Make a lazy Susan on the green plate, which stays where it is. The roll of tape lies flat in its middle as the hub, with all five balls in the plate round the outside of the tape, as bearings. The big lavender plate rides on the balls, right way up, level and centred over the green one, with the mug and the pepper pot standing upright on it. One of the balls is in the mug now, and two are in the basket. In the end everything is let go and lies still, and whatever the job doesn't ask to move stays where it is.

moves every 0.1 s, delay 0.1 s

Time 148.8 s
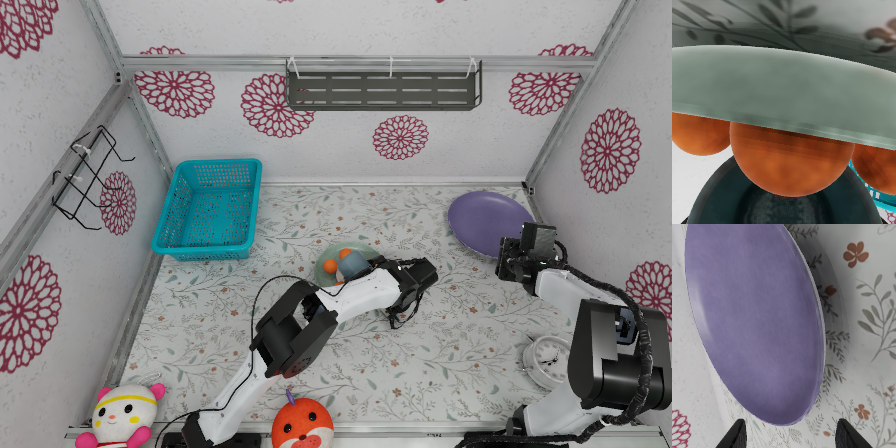C551 R607700386511569571489572431048 L512705375458557570422517440072

L502498501
L499490499496501497490
L496482497491501496490
L496471498491497488490
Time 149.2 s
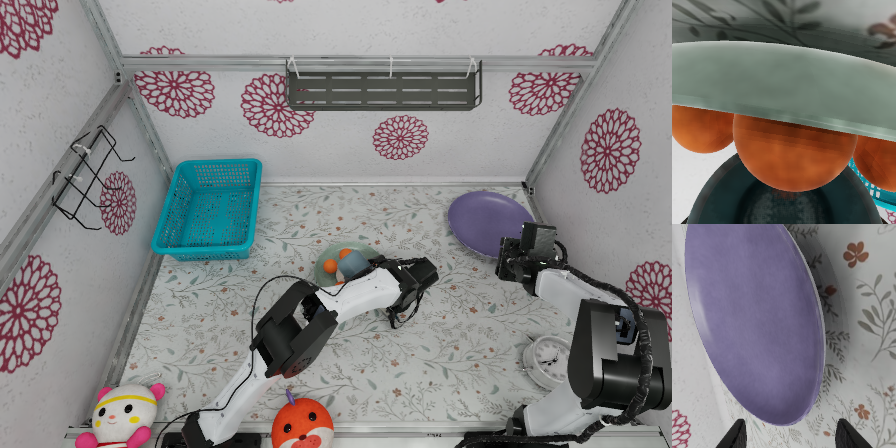C551 R607700386511569571489572431048 L512705375458558569422516440072

L497460500494493480490
L498459495501486468490
L499461488506479459490
L501468480509476454490
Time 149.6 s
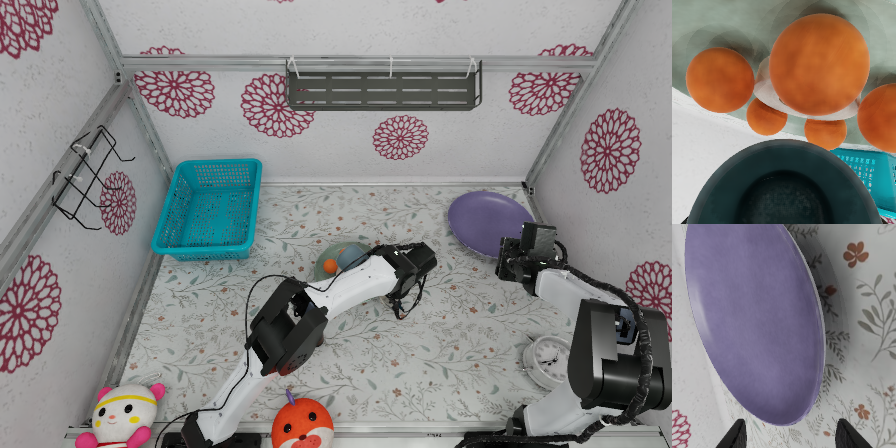C551 R607700386511569571489572431048 L511696375464567565433530432072

L501476476509474453490
L502483474509474453490
L506484474510474452490
L507482475510474450490
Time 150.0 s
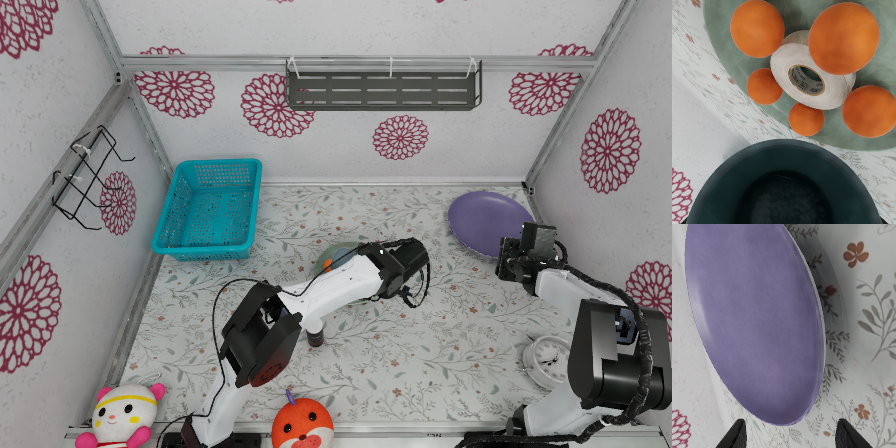C551 R607700386511569571489572431048 L508692368472572563469556423072

L509479475511474449490
L510478476512474449490
L509478477512474449490
L509480477512474450490
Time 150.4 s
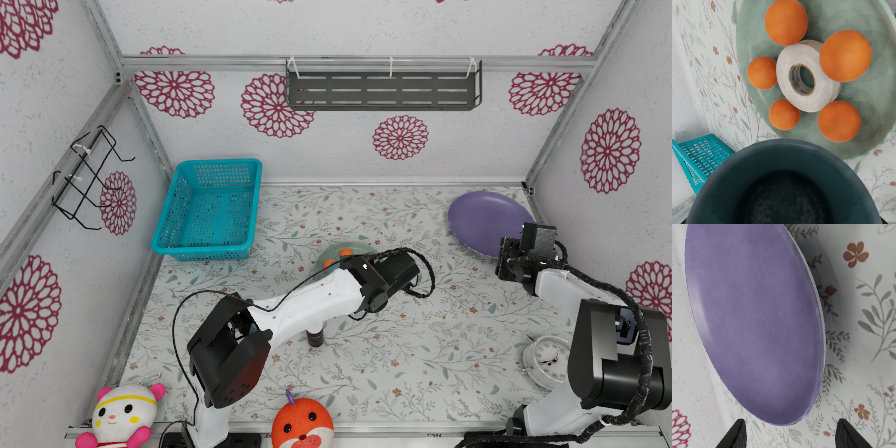C551 R607700386511569571489572431048 L506688360484573566513568428072

L508480477511474449490
L507479477512473449490
L506479478512473449490
L505478478513473449490
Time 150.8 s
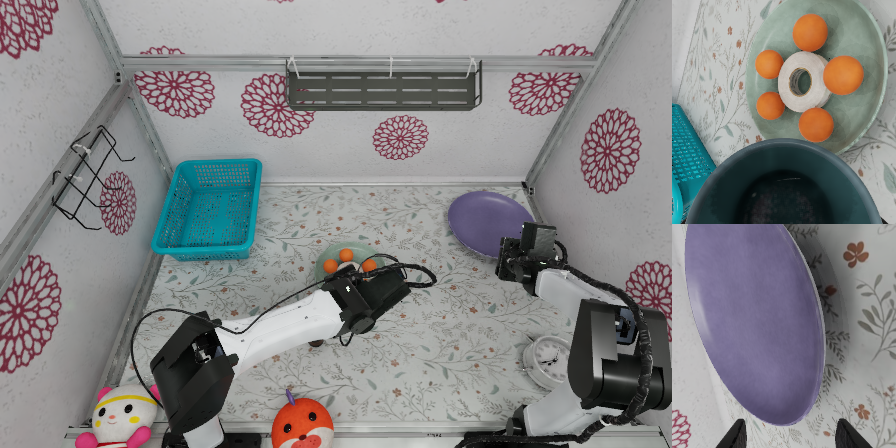C551 R607700386511569571489572431048 L505685351494570571556561444072

L502477480513472450490
L500477480514472451490
L499476481514471451490
L498478480514473454490
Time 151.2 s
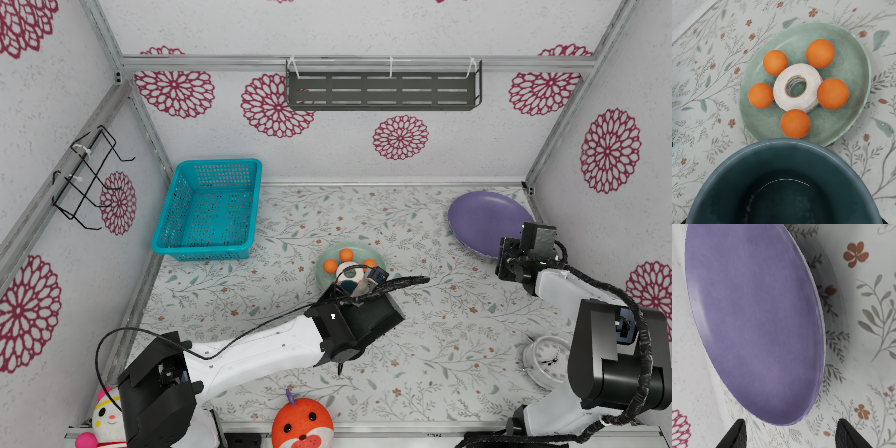C551 R607700386511569571489572431048 L505682343502563578587537468072

L498480480513474456490
L499484483510482466490
L500487487507489475490
L499490494505493484490
